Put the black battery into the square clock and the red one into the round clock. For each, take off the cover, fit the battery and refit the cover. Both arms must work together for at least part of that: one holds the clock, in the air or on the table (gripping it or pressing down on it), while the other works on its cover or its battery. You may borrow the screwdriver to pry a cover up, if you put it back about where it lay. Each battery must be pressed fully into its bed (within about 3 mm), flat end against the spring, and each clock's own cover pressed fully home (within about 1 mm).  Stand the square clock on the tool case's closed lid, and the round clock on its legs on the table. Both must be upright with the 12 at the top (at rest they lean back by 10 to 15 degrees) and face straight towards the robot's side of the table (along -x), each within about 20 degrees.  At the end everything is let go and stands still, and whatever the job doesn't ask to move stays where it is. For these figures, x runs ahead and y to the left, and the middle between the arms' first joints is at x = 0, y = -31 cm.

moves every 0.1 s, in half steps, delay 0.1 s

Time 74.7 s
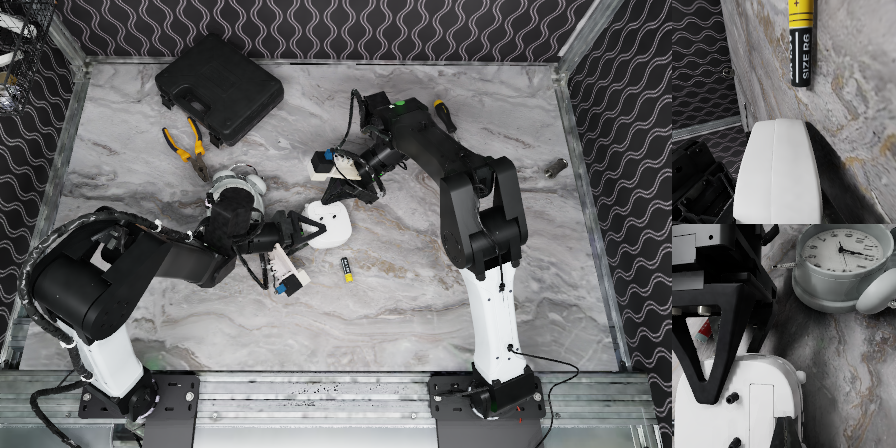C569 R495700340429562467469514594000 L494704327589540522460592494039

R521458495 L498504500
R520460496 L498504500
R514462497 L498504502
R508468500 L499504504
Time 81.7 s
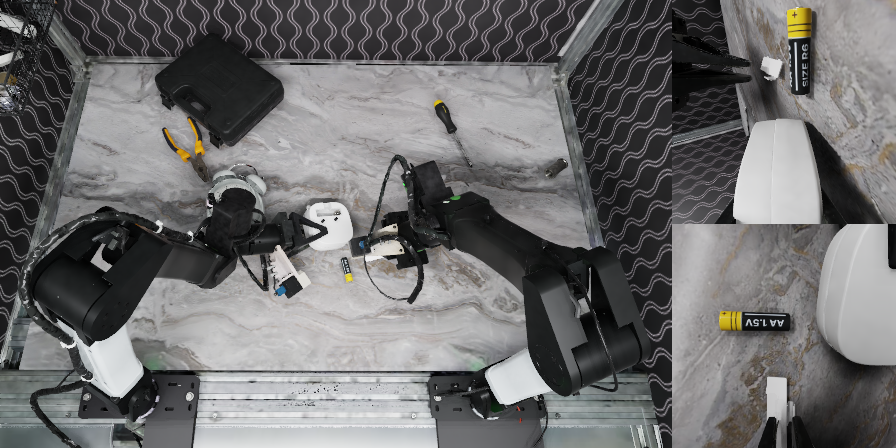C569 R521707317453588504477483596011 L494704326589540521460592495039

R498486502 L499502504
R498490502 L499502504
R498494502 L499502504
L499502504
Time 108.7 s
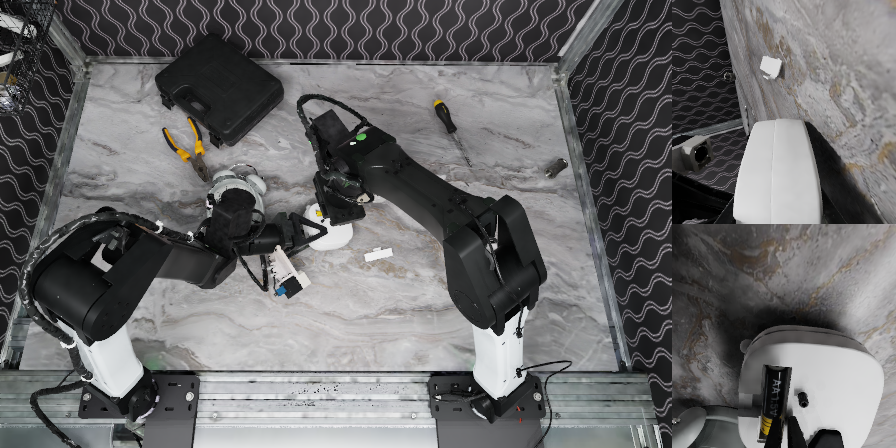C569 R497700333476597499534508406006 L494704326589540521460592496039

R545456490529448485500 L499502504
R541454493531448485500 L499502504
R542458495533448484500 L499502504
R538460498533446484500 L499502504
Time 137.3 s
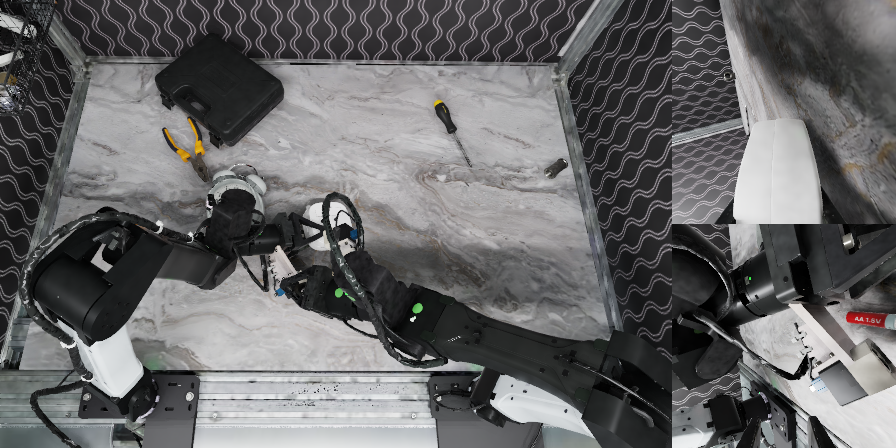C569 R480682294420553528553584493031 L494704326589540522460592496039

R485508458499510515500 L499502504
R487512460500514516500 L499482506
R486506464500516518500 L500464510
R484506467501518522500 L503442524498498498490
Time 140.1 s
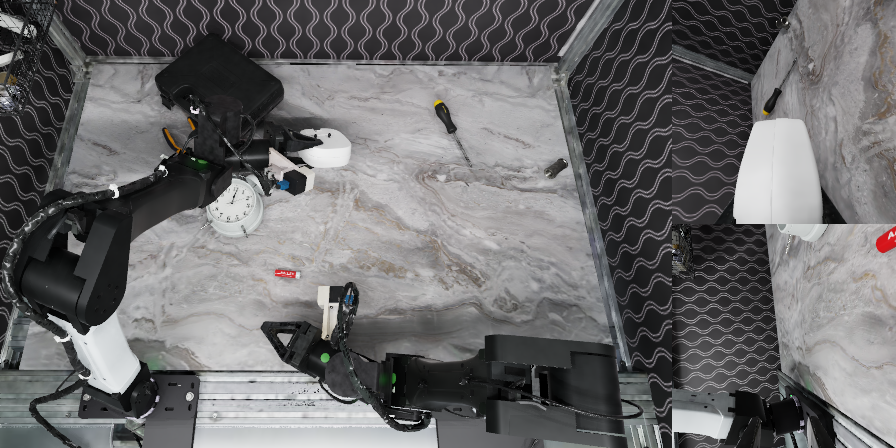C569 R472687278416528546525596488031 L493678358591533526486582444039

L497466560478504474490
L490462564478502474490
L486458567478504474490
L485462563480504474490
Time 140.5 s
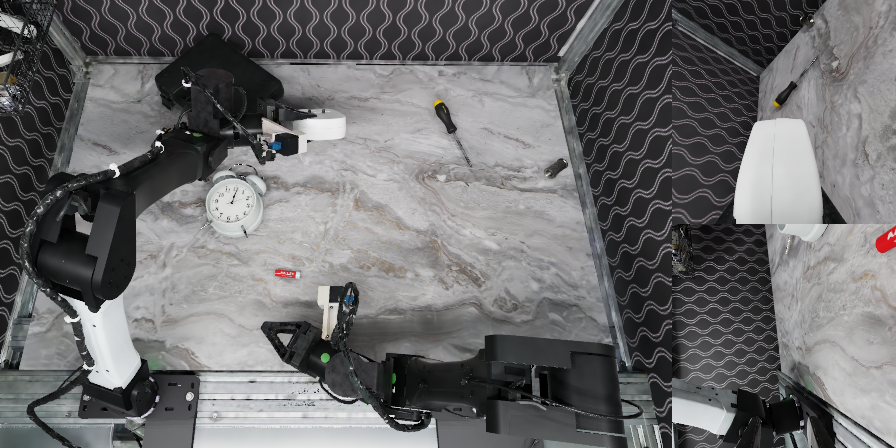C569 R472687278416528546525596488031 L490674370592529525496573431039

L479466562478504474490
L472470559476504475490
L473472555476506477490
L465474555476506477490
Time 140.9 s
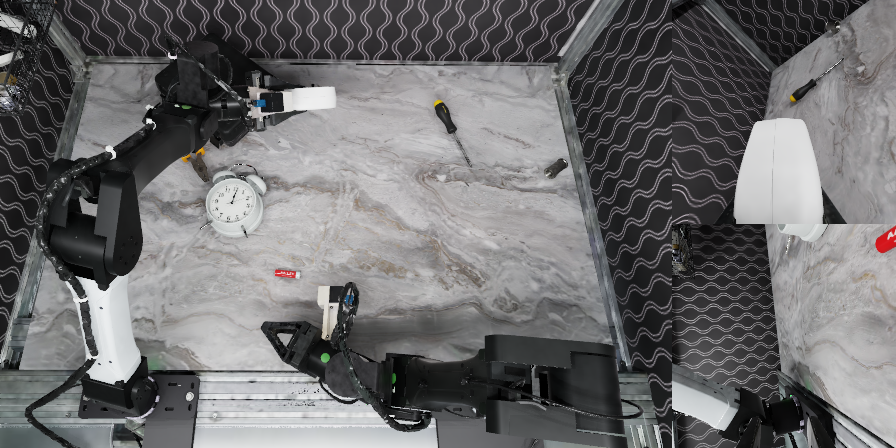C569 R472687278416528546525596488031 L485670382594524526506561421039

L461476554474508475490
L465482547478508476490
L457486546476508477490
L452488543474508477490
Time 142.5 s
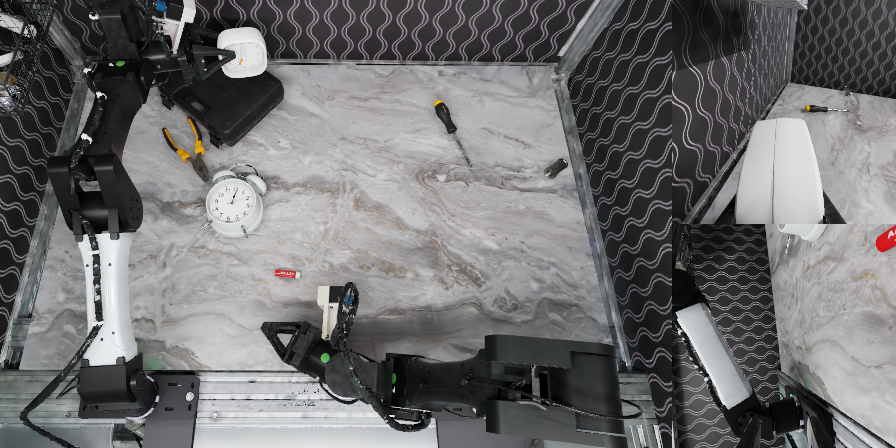C569 R472687277415528546525596488031 L450669409597507523523487404039

L468542493483512487490
L486538491500512492490
L496536491509512496490
L502536491516512498490
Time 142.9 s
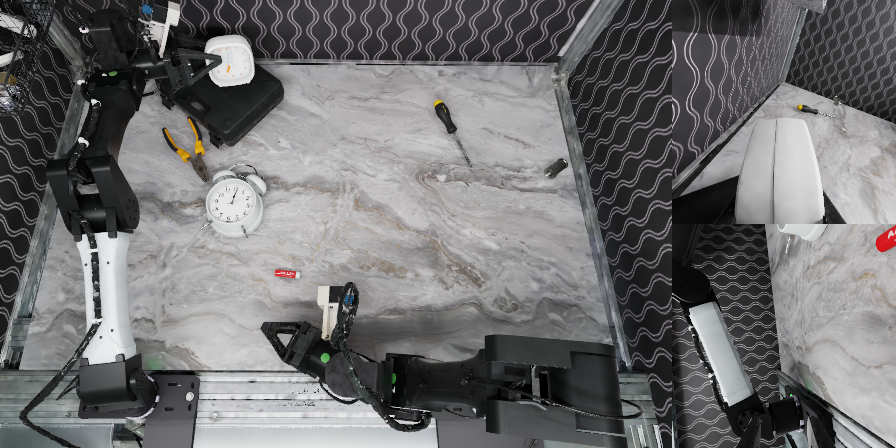C569 R472687277415528546525596488031 L444674409598504522522468408039

L502540491518510500490
L502540491518510500490
L503536493520510500490
L502534491520510500490
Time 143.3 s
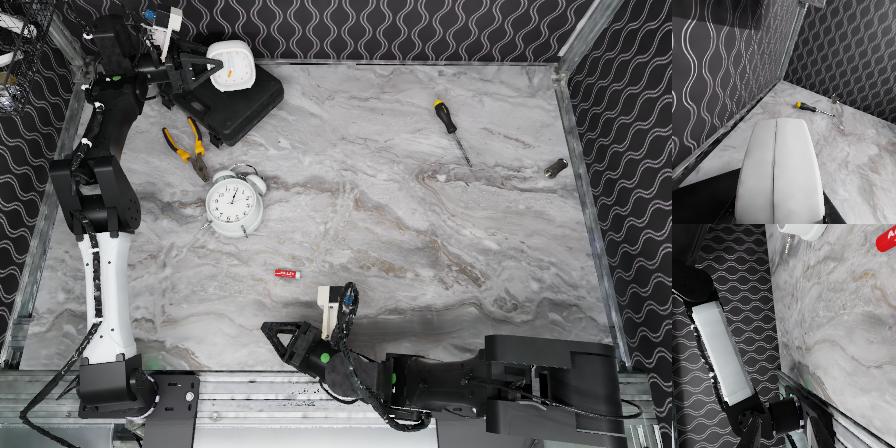C569 R472687277415528546525596488031 L444677409598504521521467408039

L503532493520508500490
L503530493520508500490
L502530491520508500490
L502528491520508500490
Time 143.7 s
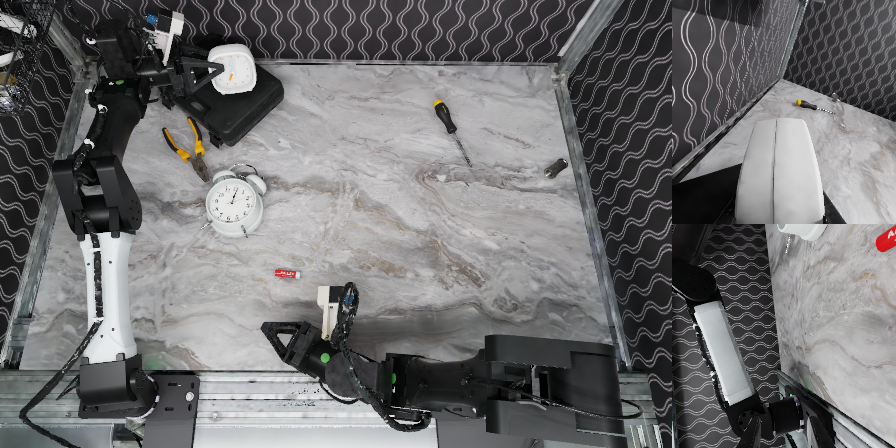C569 R472687277415528546525596488031 L444679409598503520520467408039

L502528491518508500490
L502524491519508502490
L502522491519508502490
L502522491516508500490
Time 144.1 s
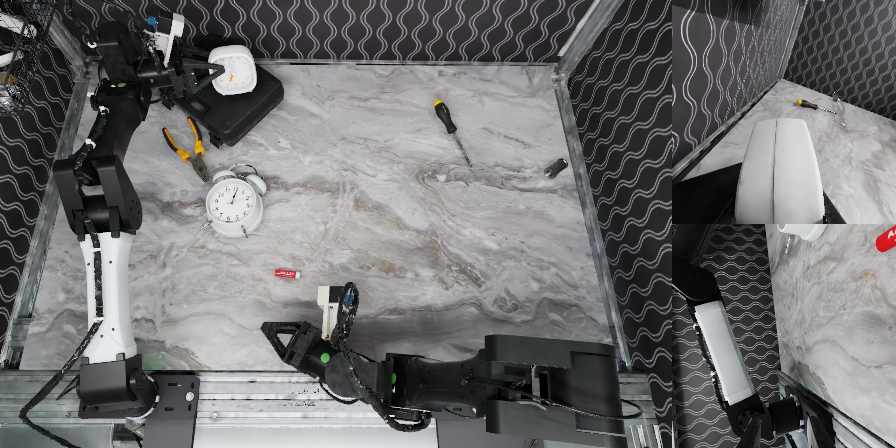C569 R472687277415528546525596488031 L444680409598503520520468408039

L502518491518508500490
L503512493518506500490
L503508495515504501490
L502508498511502502490
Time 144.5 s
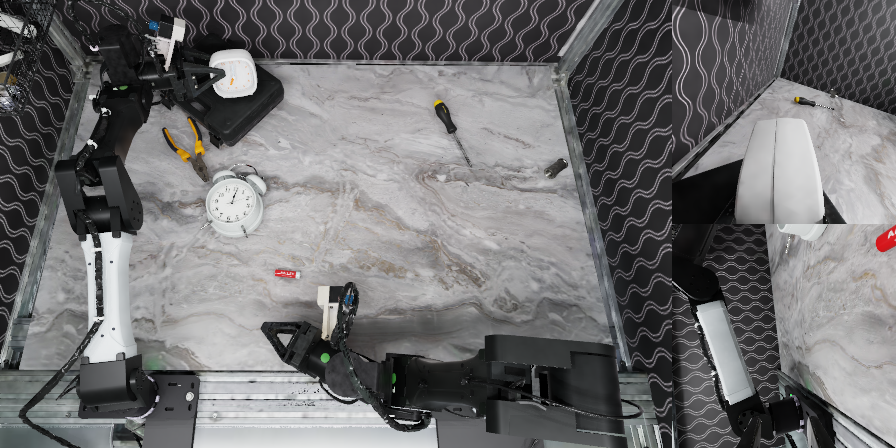C569 R472687277415528546525596488031 L444682408598502517517472406039

L500508500
L500508502
L500508502
L501508504
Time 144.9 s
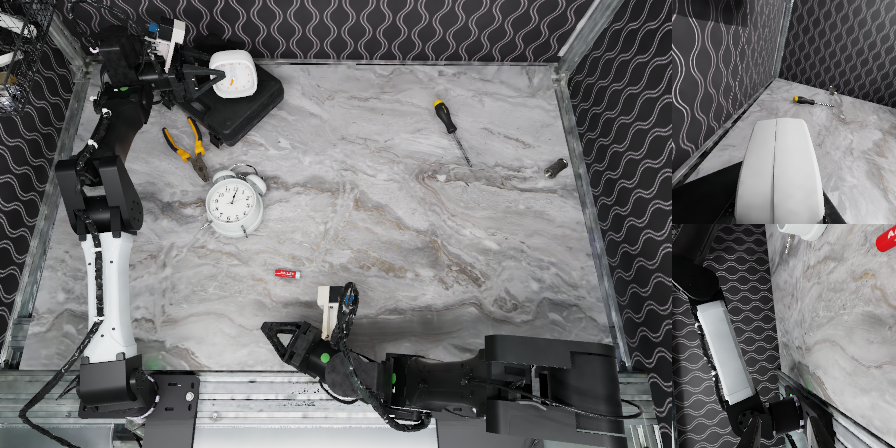C569 R472687277415528546525596488031 L444682408599501516516477404039

L499508504
L501508504494498499490
L501508504494498499490
L501508504
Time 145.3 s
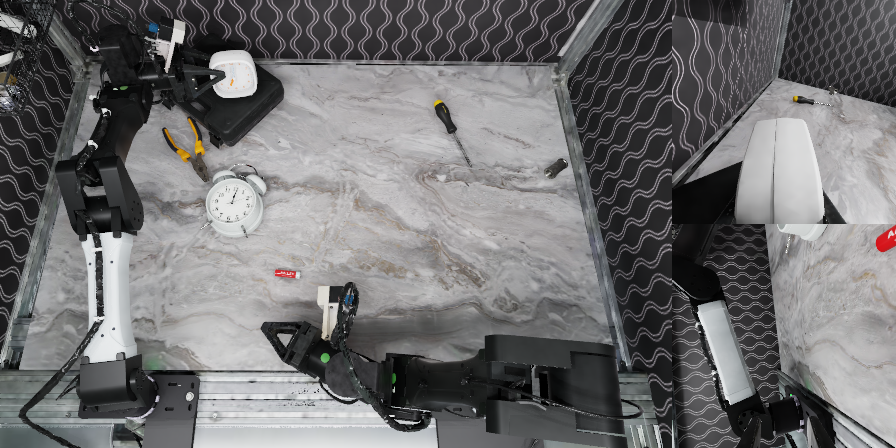C569 R472687277415528546525596488031 L444682408599502516516477404039

L501508504
L500508502496498501534
L500506500498498500534
L500506500498500500530
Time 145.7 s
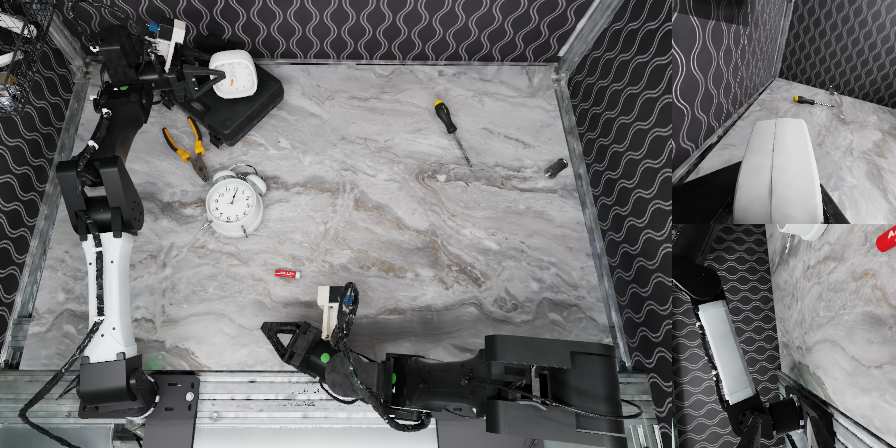C569 R472687277415528546525596488031 L444684409598502517517474405070

L502492498
L502480498506502501500
L502476498508502500500
L500476498508502500500
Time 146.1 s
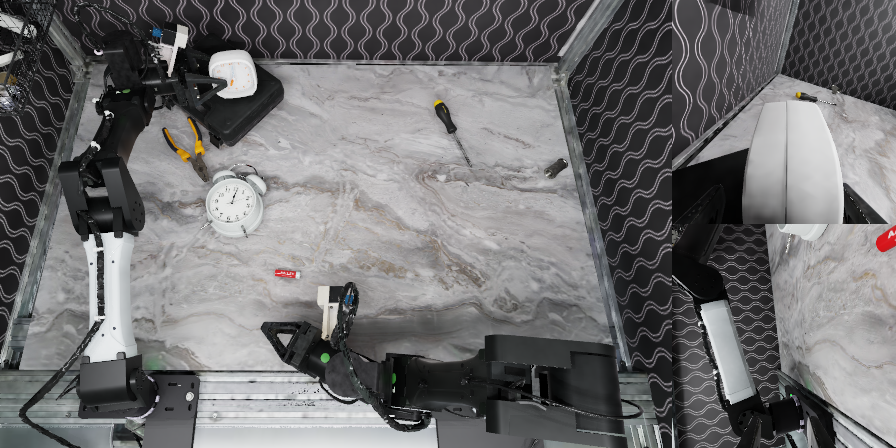C569 R472687277415528546525596488031 L444686408598503518518472406071

L500476498506502501500
L502478498506502501500
L502454498506502501500
L502434498
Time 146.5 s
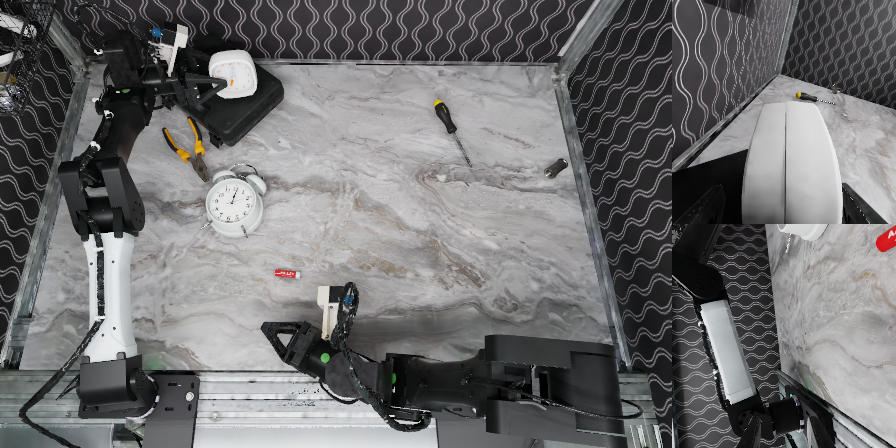C569 R472687277415528546525596488031 L444686408598503518518473405071

L500416498
L500400498
L501390496
L501388494
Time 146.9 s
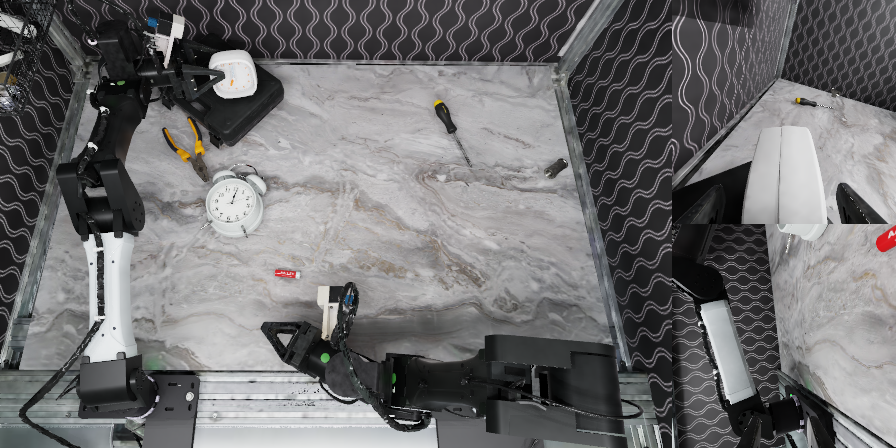C569 R472687277415528546525596488031 L444679409598502518518475405071

L500416492
L500444492
L501470494494502499500
L501480494494500499500
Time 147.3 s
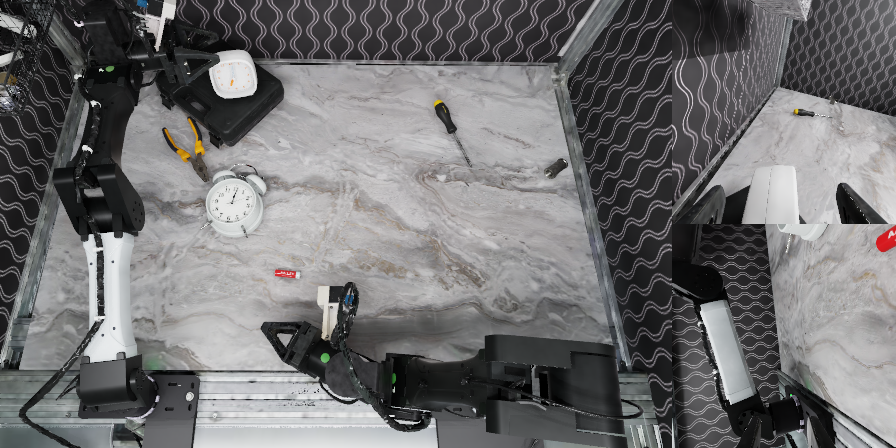C569 R472687277415528546525596488031 L444668409598502517518477404071

L501486496
L501494496
L500490498
L500490498
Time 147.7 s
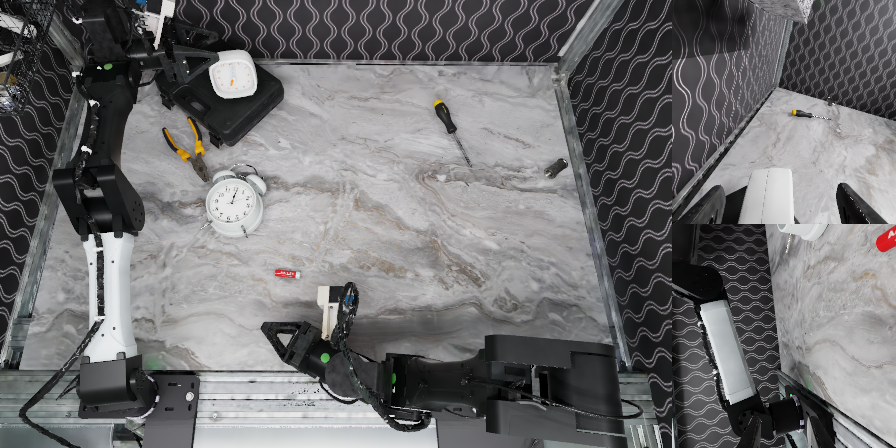C569 R472687277415528546525596488031 L444668409598502517517474405071

L502488498
L500488498
L500490498
L500494500
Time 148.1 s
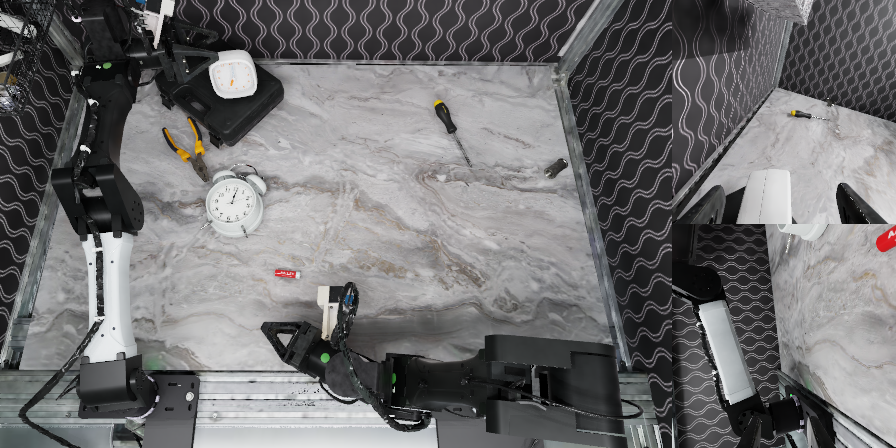C569 R472687277415528546525596488031 L444667409598502517517474405071

hold
hold
L500504500
hold
hold
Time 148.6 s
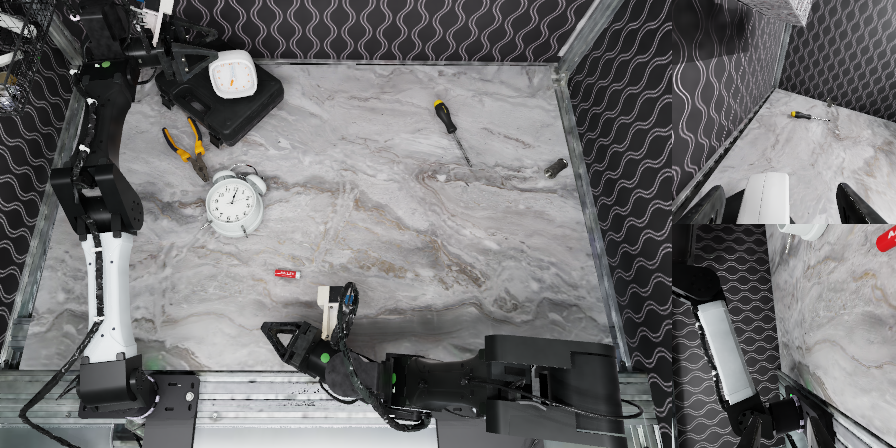C569 R472687277415528546525596488031 L444666409598502517517474405071

hold
hold
hold
hold
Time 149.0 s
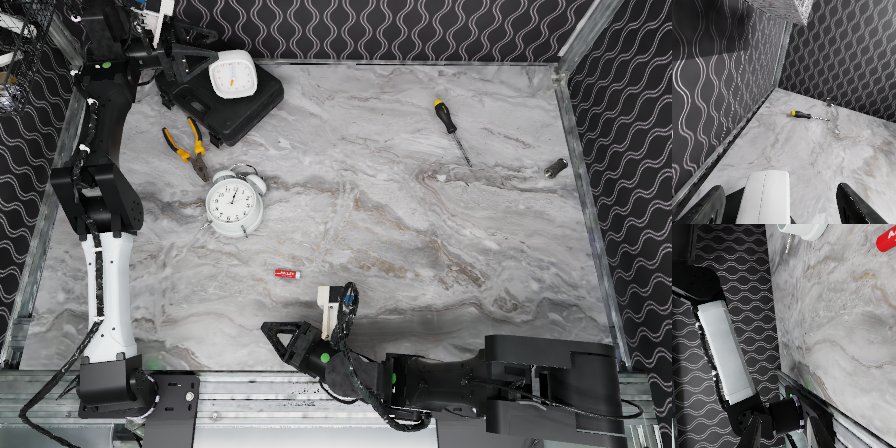C569 R472687277415528546525596488031 L444667409598502517517474405071

hold
L500494500
L500496500
hold
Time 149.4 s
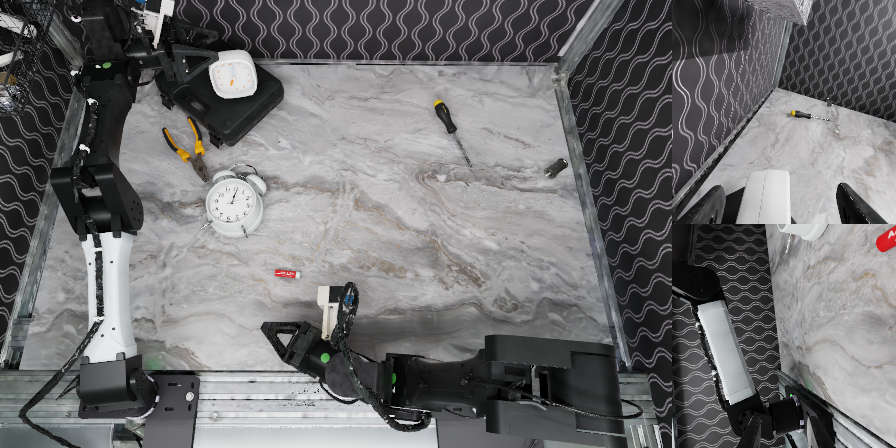C569 R472687277415528546525596488031 L444667409598502517517474405071

hold
hold
hold
R500500500500500500540 L491484477500496502460
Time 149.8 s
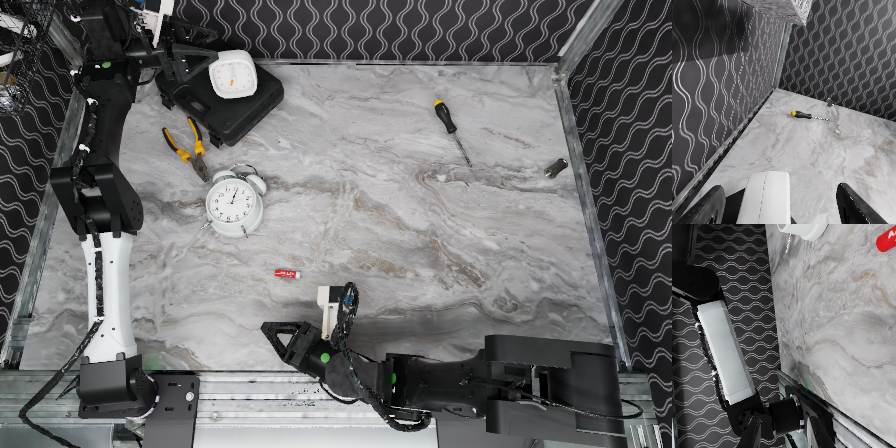C569 R472687277415528546525596488031 L444666409598502517517475405071

R500500500500500500540 L480468455501492504460
R500500500500500500533 L476456448503488505477
R500500500500500500513 L472456441514480515500
R500500498500500500507 L473482436513476524500
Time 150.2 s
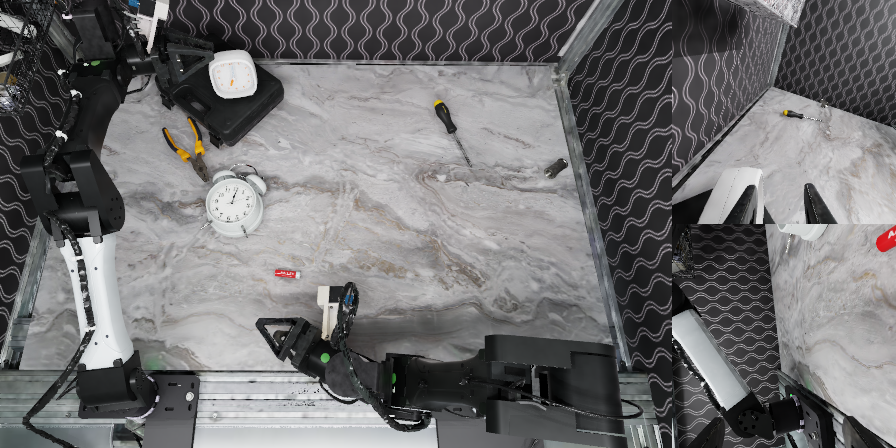C569 R472687277415528546525596488078 L443661401598504519520472406031

L480514445508476525500
L483536442503476530500
L484550438500478535500
L486552446497480531500
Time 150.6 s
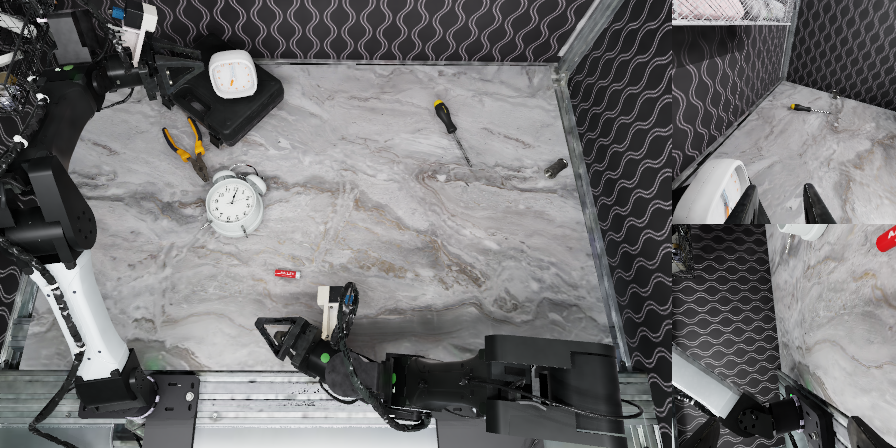C569 R472687277415528546525596488081 L441657389595513530532482407031

L487550441498484537500
L488554437497486544500
L490550453494490536500
L495556452493494541500
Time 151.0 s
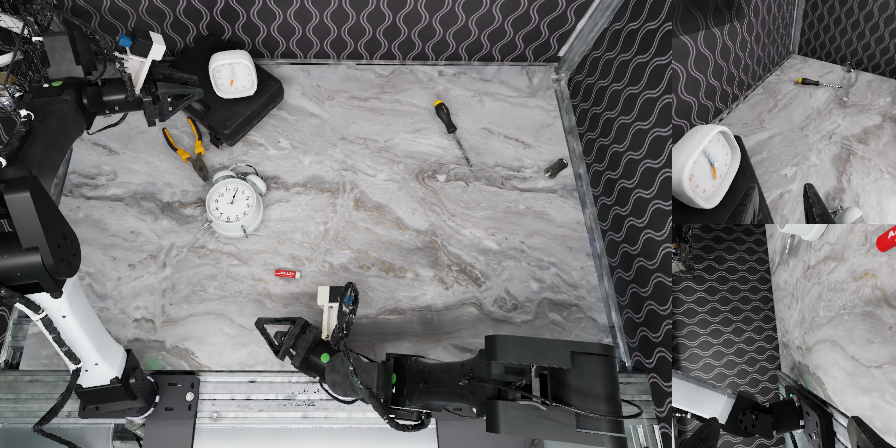C569 R472687277415528546525596488081 L440661378588528537541491409031

L499566449491496543500
L503578442487498550500
L510576443487504552500
L512572452487508554500
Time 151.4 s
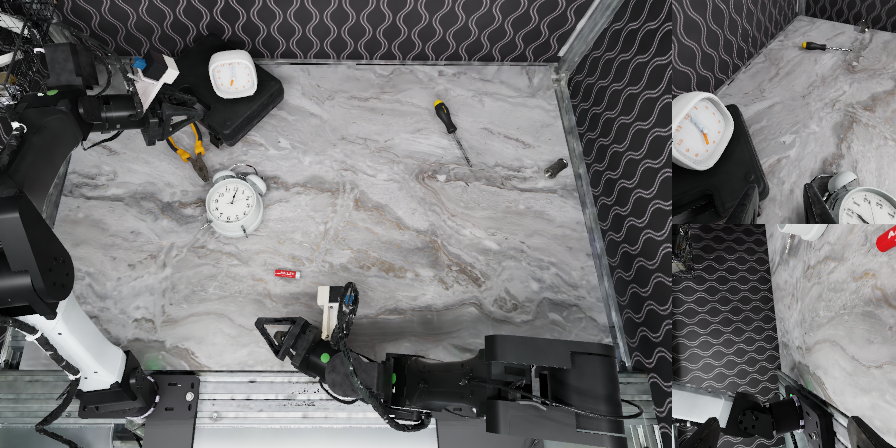C569 R472687277415528546525596488081 L440666371580546539544500410031

L508578455486510554500
L508582461484514555500
L507578466483516553500
L505572474483518553500
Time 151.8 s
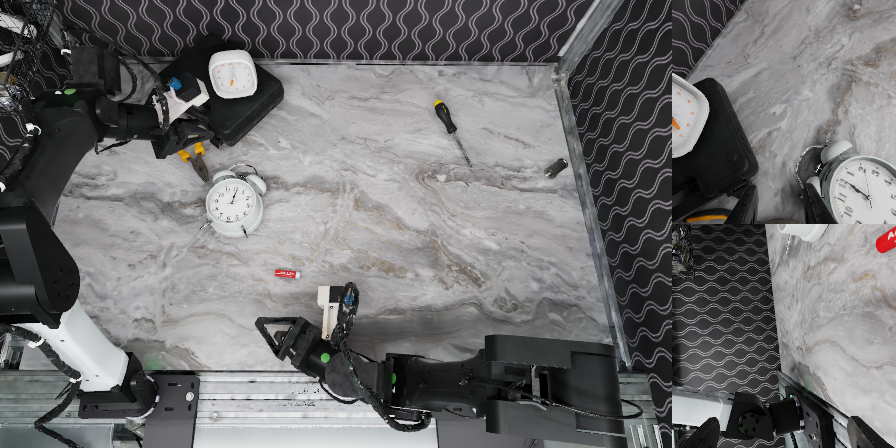C569 R472687278416528546525596488081 L443674365568565533536509407031

L505568485485520551500
L504576491480524549500
L504586489476524550500
L502586489474526549500
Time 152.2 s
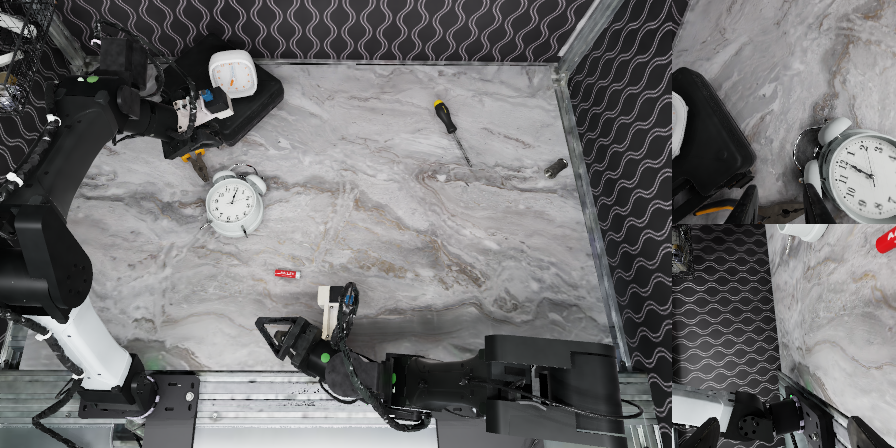C569 R472687278416528546525596488081 L446678365555579526523516404031

L501582485472528549500
L499576488472530547500
L499574486472530547500
L496572480469530544500
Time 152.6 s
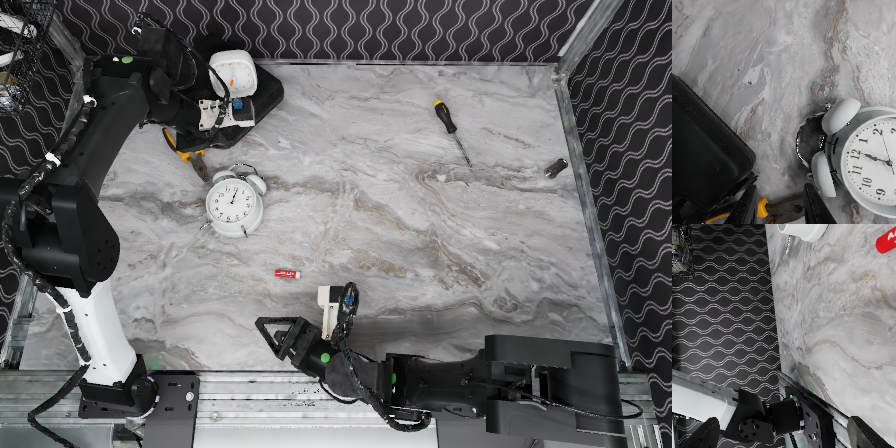C569 R472687278416528546525596488081 L449684367539590517505516401031

L493570477468528542500
L488560472472520531500
L487558468473514525500
L487554470476508520500
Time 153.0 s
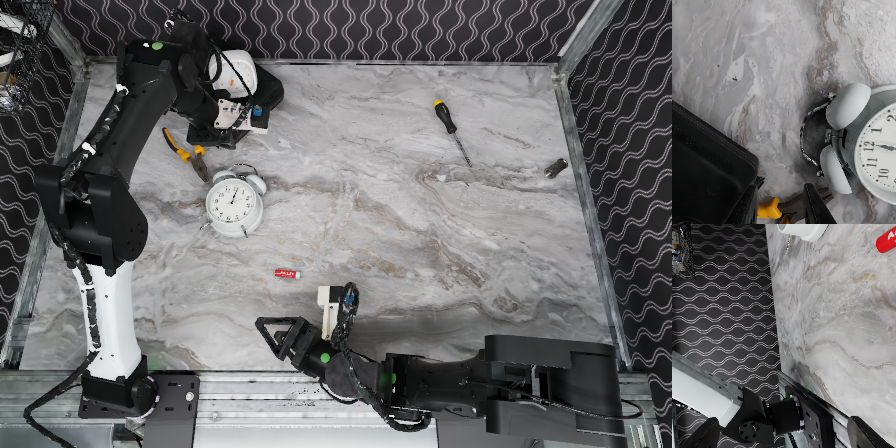C569 R472687278416528546525596488081 L450689369527596508490511401031

L494554481479508515500
L498558482479506515500
L500560482478506513500
L500554482480506513500
